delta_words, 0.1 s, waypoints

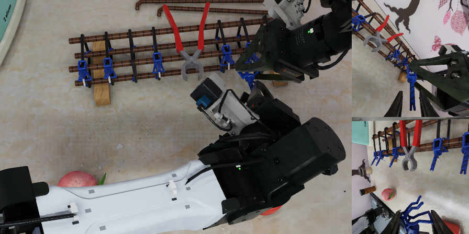R 121 530 368, -64 76 13, 77 63 10, 44. L 118 526 318, 5 32 94, 60 -77 23, 25. Camera 710, -1 88 47, 100 1 0

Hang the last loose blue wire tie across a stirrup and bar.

R left 1 down 1 tipaway 0 close 16 L right 1 up 1 away 4 cw 1 close 25
